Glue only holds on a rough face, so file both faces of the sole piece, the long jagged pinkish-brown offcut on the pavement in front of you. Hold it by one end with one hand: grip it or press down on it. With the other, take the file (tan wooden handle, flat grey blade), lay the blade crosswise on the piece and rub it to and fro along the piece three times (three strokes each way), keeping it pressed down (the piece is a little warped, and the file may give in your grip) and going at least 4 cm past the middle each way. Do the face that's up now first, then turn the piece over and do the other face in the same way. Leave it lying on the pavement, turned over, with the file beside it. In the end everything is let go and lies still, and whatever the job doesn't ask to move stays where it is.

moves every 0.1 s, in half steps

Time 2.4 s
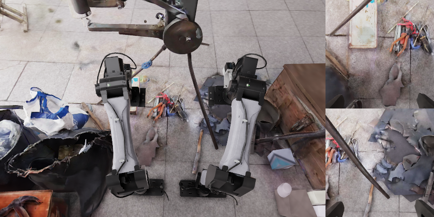C559 R557658356502587549600500497092 L467661357503589545600498497092

R491524484494504502460
R483550469488508505460
R476564459486510507466
R474558455488516505485
R478552455490520502493
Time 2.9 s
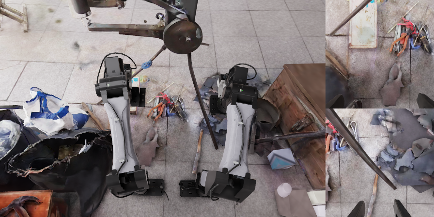C559 R552671350499593537600504494038 L467661357503589545600498497092

R480554457488522503500
R484558457486522503500
R486562457486522501500
R484562457486522499500
R484562457486520497500
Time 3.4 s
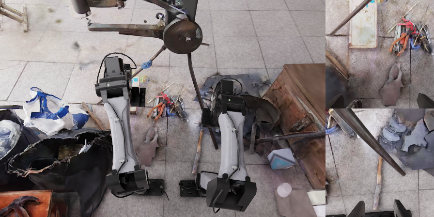C559 R547686340499597523599505484038 L467661357503589545600498497092

R486562459486520495500
R488564458486518495500
R490566458488516493500
R490566458488516491500
R490566458489514488500
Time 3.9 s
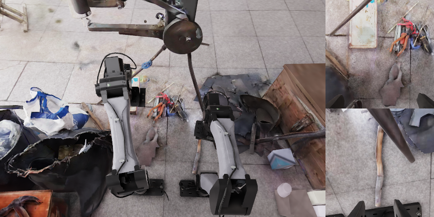C559 R543701331502600509597500477038 L467661357503589545600498497092

R490566460489512486500
R492568462489512486500
R494562466491510486500
R501542476495510488500
R503536482497508488500
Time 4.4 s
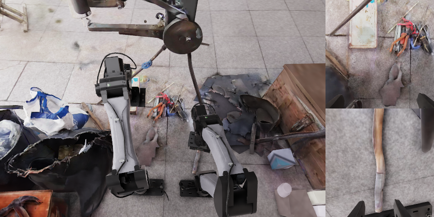C559 R540714325508600501597493475038 L467661357503589545600498497092

R503532486497506486500
R503536482495504486500
R505532482495504488500
R507528484495506488500
R507522486496504490500
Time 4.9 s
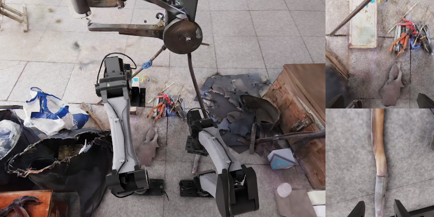C559 R539721323512599500596489475038 L467661357503589545600498497092

R507518486496504490500
R509518486494504490500
R509518484494502490500
R509518484494502490500
R509512484496502490500
